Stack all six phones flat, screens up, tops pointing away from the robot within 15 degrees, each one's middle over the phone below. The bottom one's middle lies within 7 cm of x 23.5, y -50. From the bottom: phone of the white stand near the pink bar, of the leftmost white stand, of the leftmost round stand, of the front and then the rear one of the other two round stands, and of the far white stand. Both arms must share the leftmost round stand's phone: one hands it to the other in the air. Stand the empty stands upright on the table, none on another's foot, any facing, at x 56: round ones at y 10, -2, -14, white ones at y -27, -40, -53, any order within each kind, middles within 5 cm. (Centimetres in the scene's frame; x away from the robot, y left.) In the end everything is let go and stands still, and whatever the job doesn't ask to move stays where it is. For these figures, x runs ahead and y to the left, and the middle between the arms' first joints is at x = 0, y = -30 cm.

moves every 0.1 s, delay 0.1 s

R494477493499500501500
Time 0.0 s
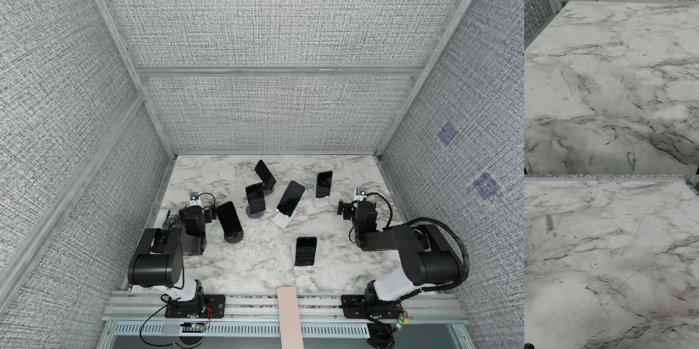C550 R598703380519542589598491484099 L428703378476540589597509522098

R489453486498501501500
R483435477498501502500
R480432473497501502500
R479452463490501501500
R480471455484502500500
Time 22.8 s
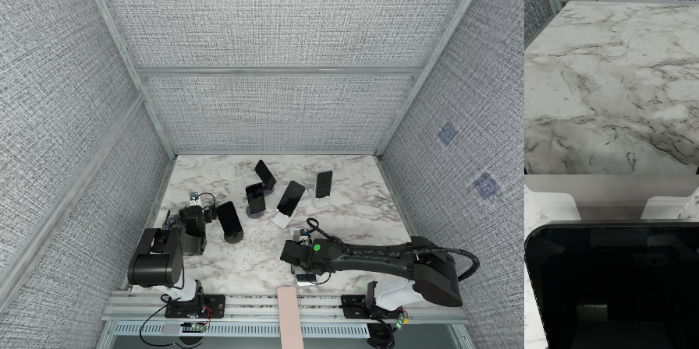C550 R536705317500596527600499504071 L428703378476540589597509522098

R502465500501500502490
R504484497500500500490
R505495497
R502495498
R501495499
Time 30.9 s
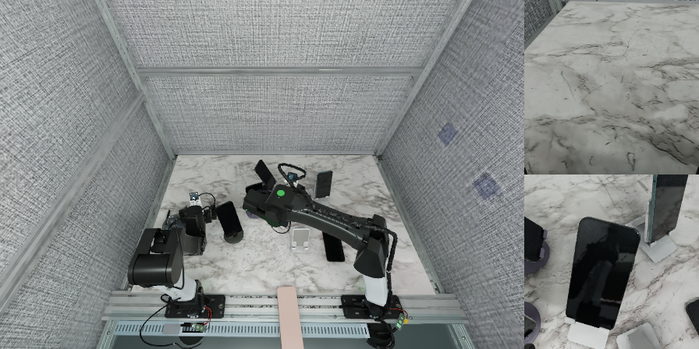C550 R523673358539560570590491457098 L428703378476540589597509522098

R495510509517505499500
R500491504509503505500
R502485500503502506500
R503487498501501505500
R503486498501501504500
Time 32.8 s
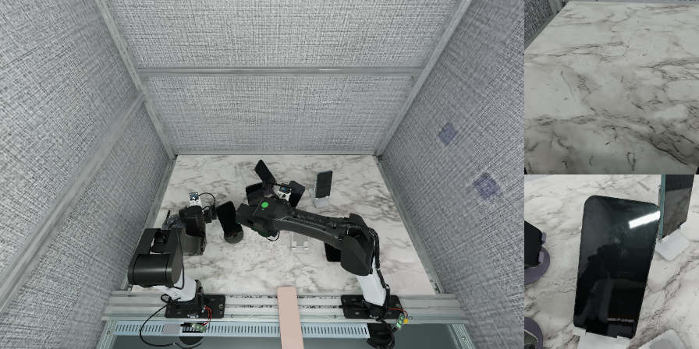C550 R522676364540560569586501449098 L428703378476540589597509522098

R517505529491510505500
R516514525488508502500
R513515523488507503500
R512514519491505502500
R513512514493503501500
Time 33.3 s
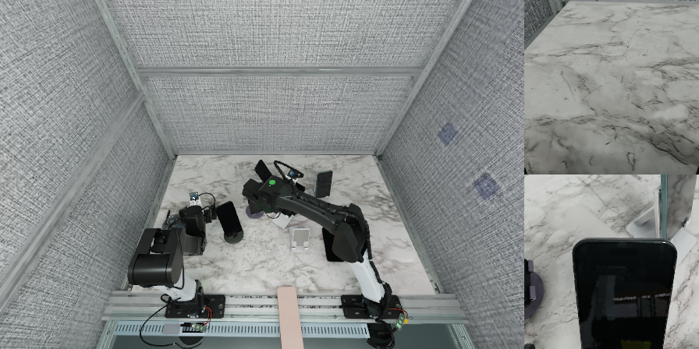C550 R528681375545569557579500439098 L428703378476540589597509522098

R510510510495501500500
R506509508497500500500
R506510507
R507511506497500499500
R507510506497500499500
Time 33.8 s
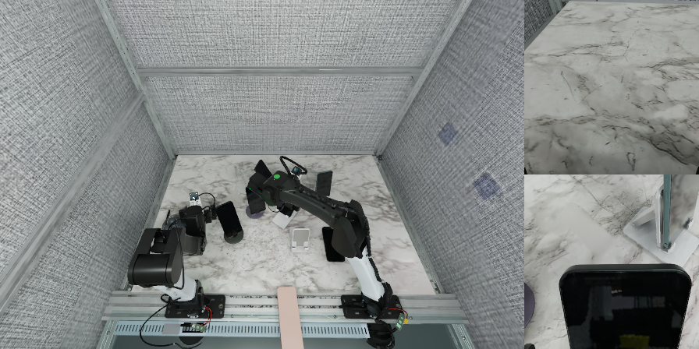C550 R530684378544571555579499438098 L428703378476540589597509522098

R507509506
R507509506
R506509504498500499500
R505506503
R504504501
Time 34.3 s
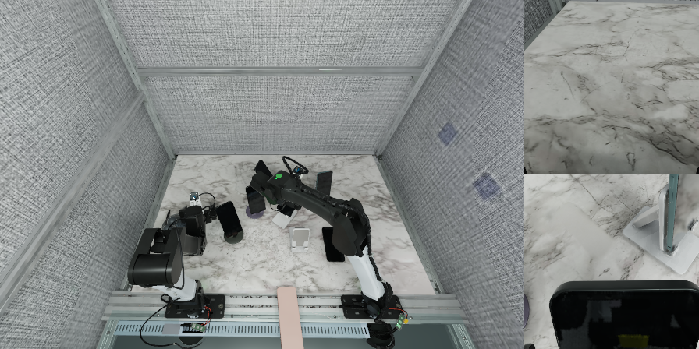C550 R531686380544571555578499438098 L428703378476540589597509522098

R504503500
R504502500
R504502499
R504502499
R504502499
R504502499
R504502499
R504502499
R504502499
R503502499
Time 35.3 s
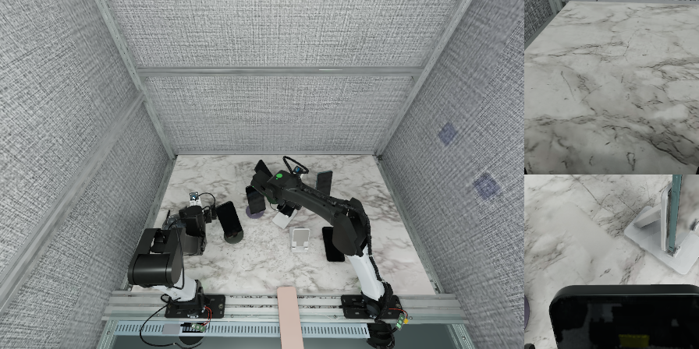C550 R532686380544572554578499438098 L428703378476540589597509522098

R502501499
R502501499
R502501499
R502501499
R502501499
R502501499
R502501499
R502501499
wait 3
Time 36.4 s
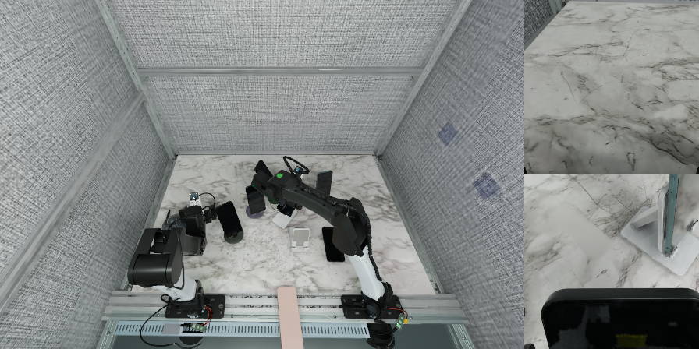C550 R532687380545572554578498438098 L428703378476540589597509522098

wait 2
R500500500500500500460
R499500500500500500460
R499500500500500500460
R500500500500501500460
R500500500500500500460
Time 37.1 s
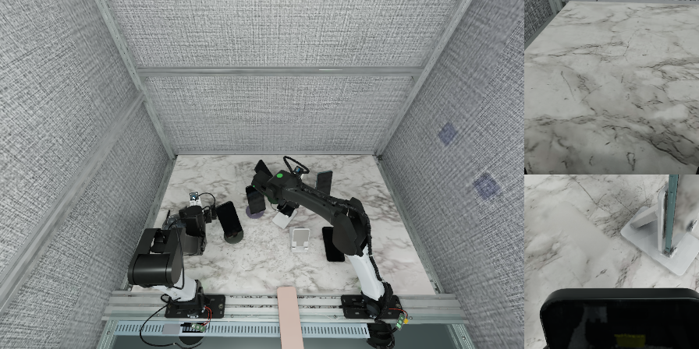C550 R532687380545572554578498438073 L428703378476540589597509522098

R500500499500500500460
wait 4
R505490502500501499490
R511479505500501498490
R517463509500500499490
R520447515
R528452509497494505490
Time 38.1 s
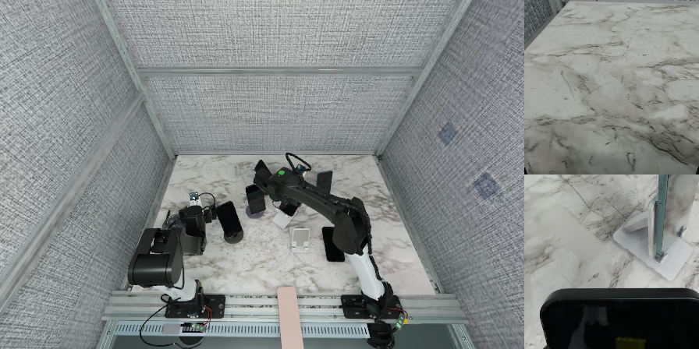C550 R536682382546573551578494437073 L428703378476540589597509522098

R534462499492489508490
R539476485487484510490
R534475483487482513490
R515479492493485511490
R497486502498488508490
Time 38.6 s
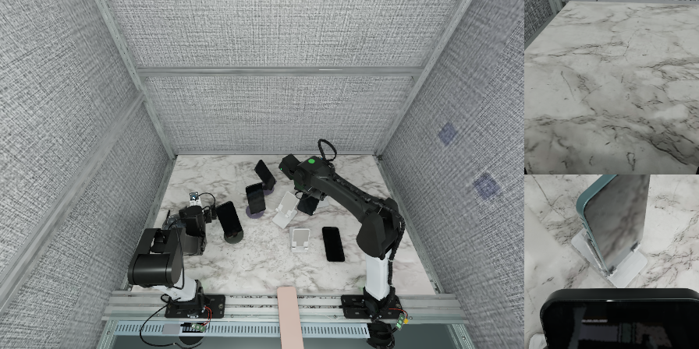C550 R555676377536585538585488448073 L428703378476540589597509522098

R488491507502492505490
R487492506503494504490
R490491506504497504490
R491491506505498503490
R491490506505498503490
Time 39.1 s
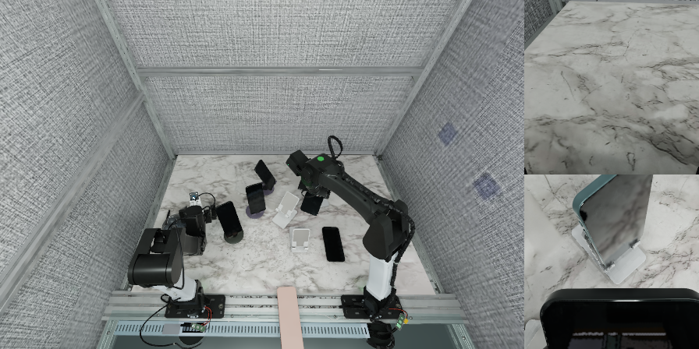C550 R554677377533587537587488452073 L428703378476540589597509522098

R492490506505498503490
R492490506505498503490
R492490506505499503490
R492490506506499503490
R492490506506499503490
R492490506506499503490
R492490506505499503490
R492490506505499503490
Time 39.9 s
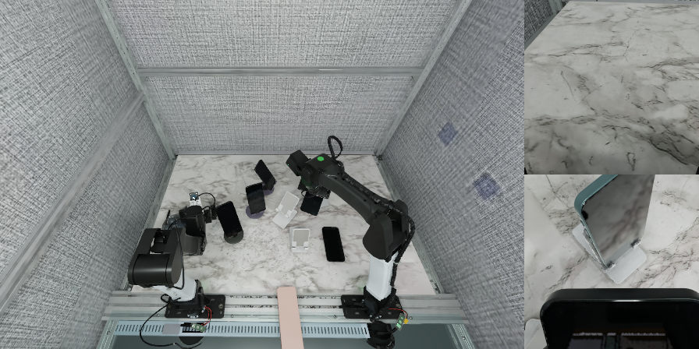C550 R554677377533587538587488453073 L428703378476540589597509522098

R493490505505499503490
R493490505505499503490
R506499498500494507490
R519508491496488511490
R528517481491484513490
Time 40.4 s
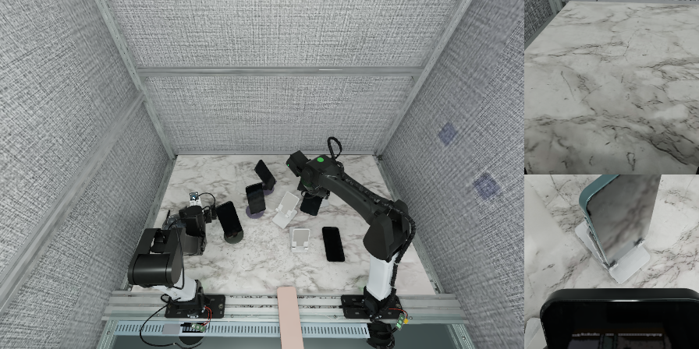C550 R558683373528590532590486458073 L428703378476540589597509522098

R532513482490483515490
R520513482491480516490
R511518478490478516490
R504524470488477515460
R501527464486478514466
